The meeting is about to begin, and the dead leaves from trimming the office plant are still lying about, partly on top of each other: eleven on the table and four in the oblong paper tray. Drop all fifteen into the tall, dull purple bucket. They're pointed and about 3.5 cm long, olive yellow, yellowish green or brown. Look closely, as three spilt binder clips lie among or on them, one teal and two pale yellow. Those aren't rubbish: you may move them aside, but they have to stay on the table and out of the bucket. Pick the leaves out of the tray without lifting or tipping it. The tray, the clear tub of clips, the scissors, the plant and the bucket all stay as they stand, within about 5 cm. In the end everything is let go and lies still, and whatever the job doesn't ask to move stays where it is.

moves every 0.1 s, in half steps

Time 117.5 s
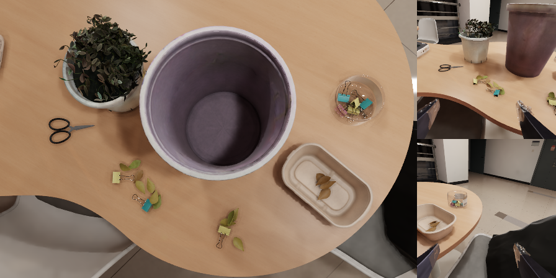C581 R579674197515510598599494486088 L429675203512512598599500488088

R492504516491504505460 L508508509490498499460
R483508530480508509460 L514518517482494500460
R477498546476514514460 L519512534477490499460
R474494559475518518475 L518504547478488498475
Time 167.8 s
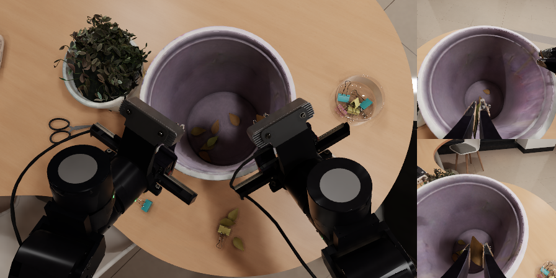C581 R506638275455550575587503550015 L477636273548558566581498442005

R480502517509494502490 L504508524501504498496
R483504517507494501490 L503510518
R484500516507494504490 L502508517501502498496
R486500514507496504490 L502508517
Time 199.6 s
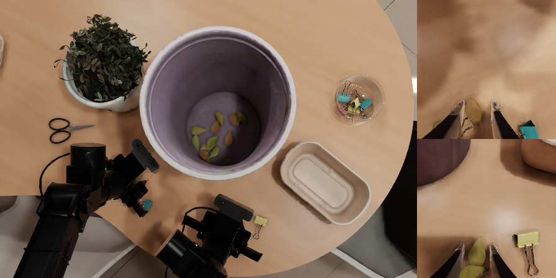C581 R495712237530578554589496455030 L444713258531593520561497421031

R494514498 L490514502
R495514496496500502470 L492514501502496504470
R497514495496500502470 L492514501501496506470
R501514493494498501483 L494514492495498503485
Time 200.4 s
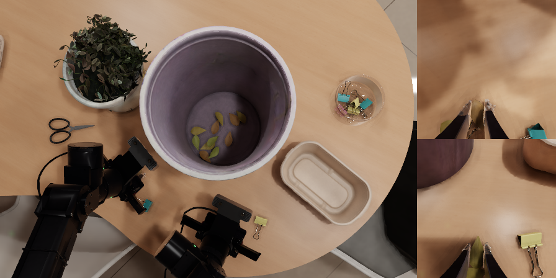C581 R495712238530577556590497456017 L443713260530593523562499422015

R526472516493500502490 L498470493
R521436512493500502490 L499434494
R511402509 L499402504
R497424500 L499422507
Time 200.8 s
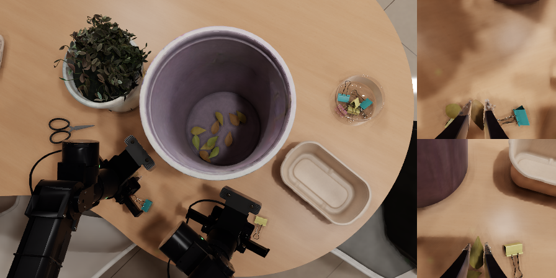C581 R498702240530579553589497454016 L443703258529594519563497422015

R495466493 L499460504
R499496494 L499488502
R497498497 L499490504
R496498499 L499488507
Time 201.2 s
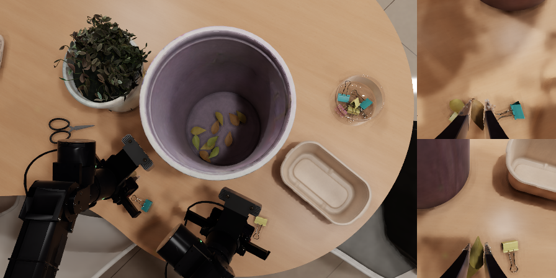C581 R498700240530579553589496455016 L443701258529594519563497422015

R496498499 L499488507
R497496500 L499490507
R498498499 L499490507
L501492506
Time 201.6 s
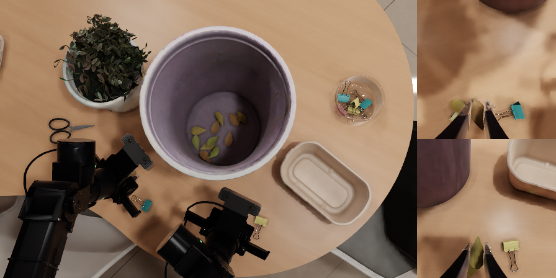C581 R498700240530580553589496455016 L443701258529594519563497422015

L500494503
L500496503
hold
hold
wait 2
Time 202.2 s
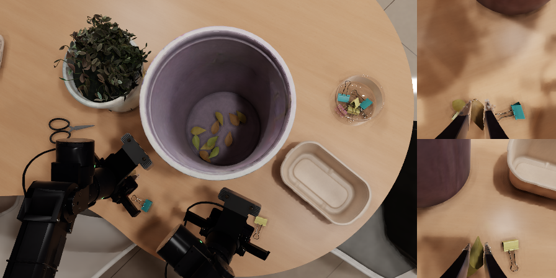C581 R498700240530580553589497455016 L443700259529594520563498422015

hold
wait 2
R501466496506488502490 L496468492505498494490
R505434491512478505490 L493436484512494489490
R504394498519470508490 L498400480516492484490
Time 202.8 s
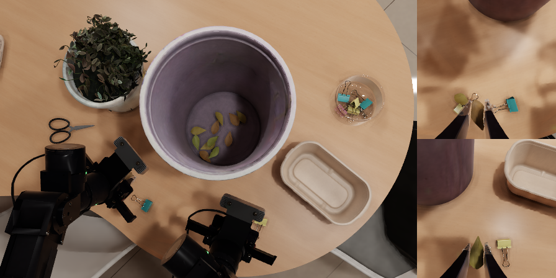C581 R499692238523578558593500463016 L442692257532591526564500423015

R506382502521466510490 L503384481517490483490
R512382510519464508490 L517384480514490480490
R516384518520464507490 L525384482514492480490
R517386530520464507490 L535386493514492480490
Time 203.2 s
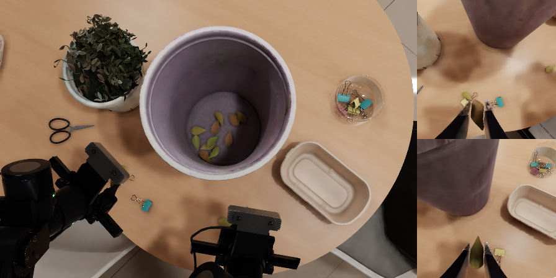C581 R502668240503570571598510486016 L444668255539583539569502428015

R516388537519464505490 L541386498513490482490
R515396551519464505490 L555392509513490482490
R511398561520462507490 L560400519513490482490
R506406578522462508490 L571416536514490480490
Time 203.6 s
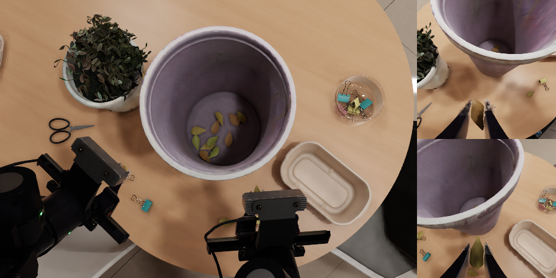C581 R506648250483561577598516509016 L455645258545573552574502432015

R500416591522462508490 L577436551513490482490
R490448590518466507490 L571466559509490486490
R483482577512472505490 L556484557507490488490
R479494563510476503490 L541494550508492491490
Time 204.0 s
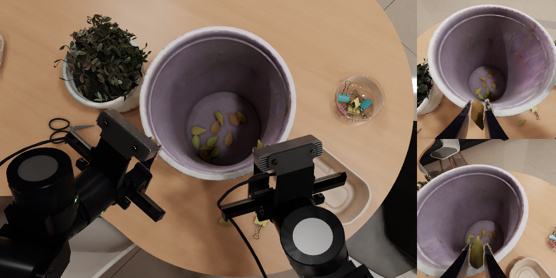C581 R506639266467553578594518528016 L469638268549565558576500435015

R482490553510480503490 L534496544508492494490
R489490532507488504490 L518496528505494497490
R488496527507488504490 L515502526504496495490
R486498530507488504490 L518504525504496495490
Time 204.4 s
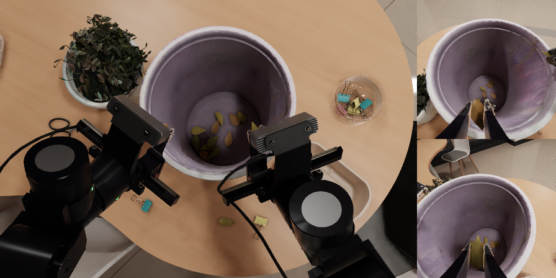C581 R504638272460549577591519536016 L473637273549561562578499438015

R487500531507488504490 L519506527505496497490
R491502526505490504490 L516506524505496497490
R491498524505492504490 L513502522505498497490
R492498522505492504490 L509502520504496498490
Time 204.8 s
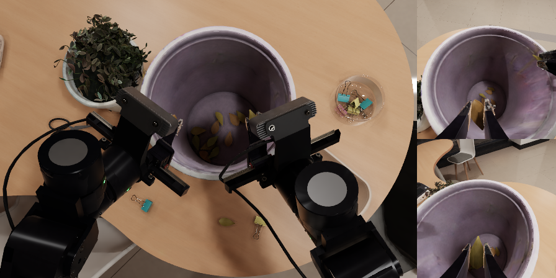C581 R503638276456547576589519540016 L476637276550559564579499439015

R489500519506492502490 L510506519504496498490
R490502518507490504523 L510504519505496497525
R492500519509488505523 L509504518507496495525
R491498514506490505517 L504504514505498497518
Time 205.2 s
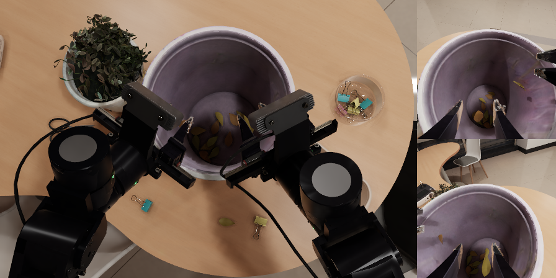C581 R503638278451544575587519545036 L477639278550557565580498440036

R494502508503494503500 L501500508
R495504506 L500492503
R495502506 L500494503
R495502506 L500496503
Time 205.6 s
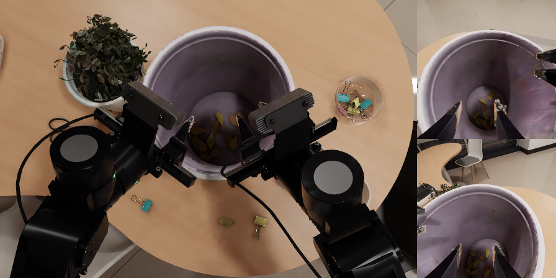C581 R502639279450543575586519547037 L478639279550556566580499440037

R496502505 L500496503
R497500503 L500496503
hold
hold
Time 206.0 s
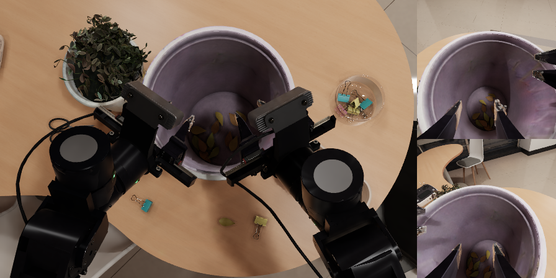C581 R502639279449542575586520547037 L478638279550555566580499440037

hold
R505500475498494493500 L482496485495496503500
R511496449493486486500 L465494470491492505500
R511494428493482484500 L451500459486490507500
R510494417494480485500 L442508457486490507500
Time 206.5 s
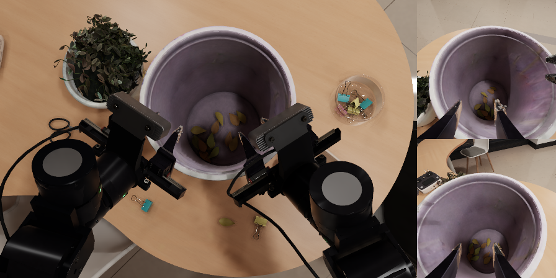C581 R504639270447549569583515554037 L472636273546559566582499443037

R505504419496480486500 L442520460485492506500
R497520422493480486493 L443528465485492506496
R493528424494482485493 L443532468486492507500
R492530428494482485500 L446536471486494507500
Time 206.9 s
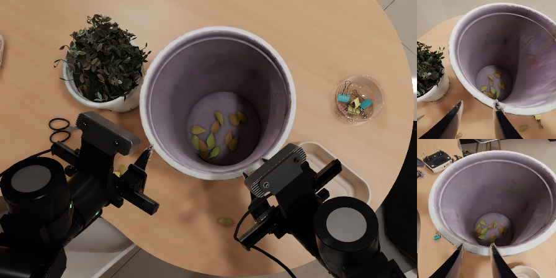C581 R503643256444557560577510563031 L461640267540566564586497449035

R490536434494482485500 L448542475486494507500
R489544439493482486500 L450548479486494507500
R486550439493482486500 L453550481488494508500
R484554445493480486500 L456554487489494507500
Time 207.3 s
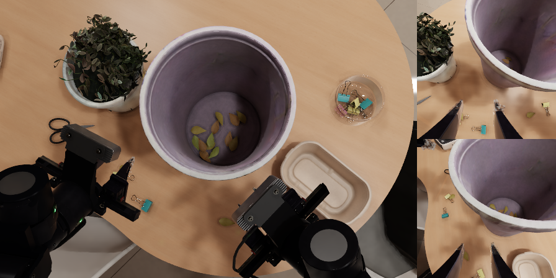C581 R501653245443564551570507571031 L452648263535572560588496454034

R483554452494480485500 L458556491489494507500
R483556457494482485500 L460556495489494507500
R484556463496482486500 L461562496489494507500
R484558469495482488500 L463566498491494505500
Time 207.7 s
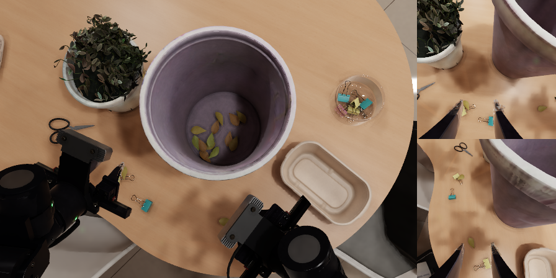C581 R498664237443571541562504579031 L444660262529578556591496458034

R485558472495484488500 L463570498491494505500
R487546478495488491500 L474550499493496505500
R489550483495486491500 L477552502493496505500
R489558485495486488500 L477566502492496506500
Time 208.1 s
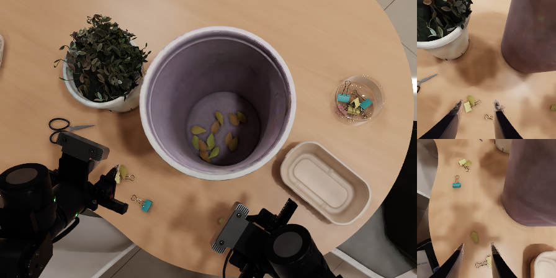C581 R496673234445576535555502584031 L439669262525580554592497462034

R486570483493484486500 L472584500488494508500
R489552483495486491500 L479566500491496505500
R491550489495486491500 L483562502491496505500
R490556494495484488500 L485570503491496505500
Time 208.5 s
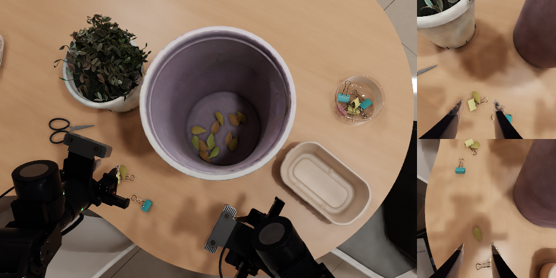C581 R494684232448581527547501588031 L436681262521584551594498465034

R489568491493484486500 L483584502488494505500
R493550489495488491500 L486568498489496504500
R494538495496488492500 L488554498492496504500
R496536499495490493500 L493550499493496502500
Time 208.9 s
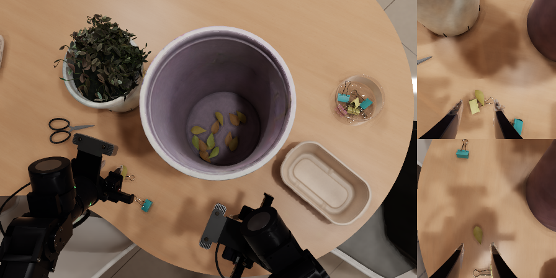C581 R493694232451584522540500591031 L434692262517586547594499467034

R497538497494490492500 L494550498492496504500
R499530494495492493500 L495544496492496504500
R499522494495494496500 L495536496493496502500
R499516494495494496500 L497532495494498501500
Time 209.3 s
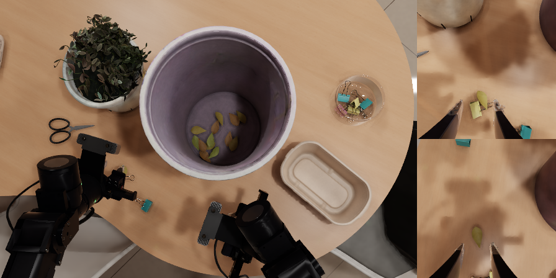C581 R492699232453586518536500593031 L433697262515588546595500469034

R498514496495496496500 L498530493494498501500
R499514494495496496500 L499530494493498502500
R499516494495496496500 L498530496493498502500
R502516494495496496500 L497530495493498502500
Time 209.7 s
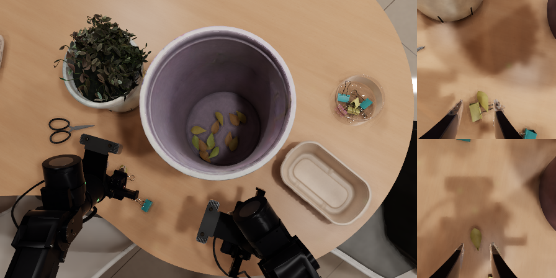C581 R492702233454587516534500594031 L432701262514589544596500470034

R502512494495496496500 L498522493
R502506494 L498518493
R501502493 L501514493
R502502491 L501514493
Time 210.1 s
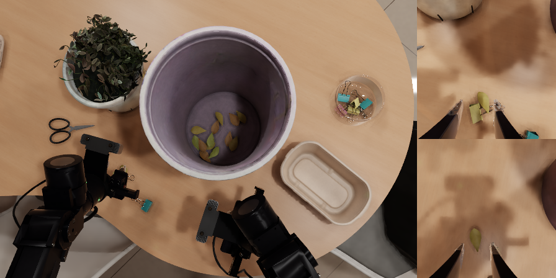C581 R492703233455588515533501594031 L432702262513589544596500471034

R502502491 L499514494
R501502493 L498514493
R501500496 L498510493
L499506494
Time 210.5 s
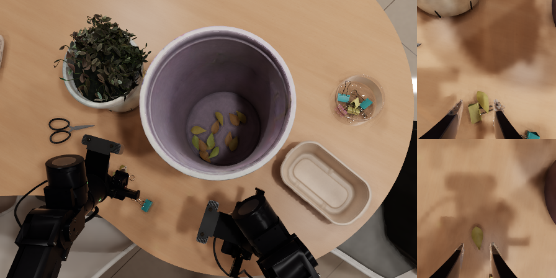C581 R492703232455588514533502594031 L432703262513589543596500471034

L500504497
L500504497
hold
hold
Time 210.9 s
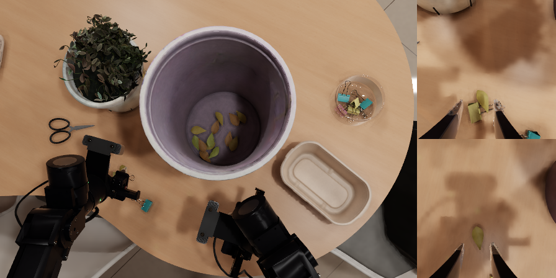C581 R492703232455588514533502594031 L432703262513590543596500471034

hold
R486518501502492501500 L502518507500492500500
R475536502502484501500 L507536514498484499500
R480548502500488500500 L507544511500488500500
R492546501 L502542507501494498500
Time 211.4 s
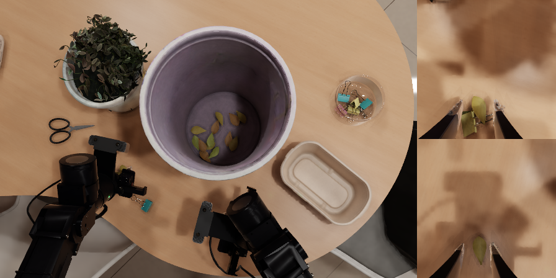C581 R489710232454588511527502596031 L433710262510590542597500476034

R500534503 L499530504
R503530503 L497524503
R503520503 L499514504
R504516501 L498514499
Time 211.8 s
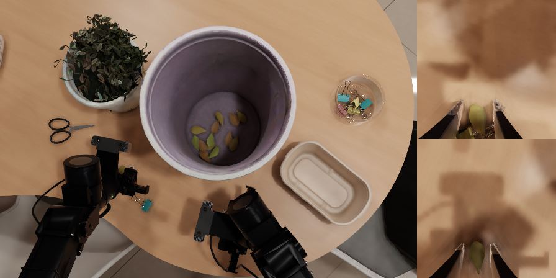C581 R489712232453587512526502596031 L434713263511589544597500477034

R504514498498500499469 L499512494497500500466
R505514497498500499469 L499514494497500500466
R507516495498500496484 L499514492497500500481
R507514495498500496485 L499514492496500499495
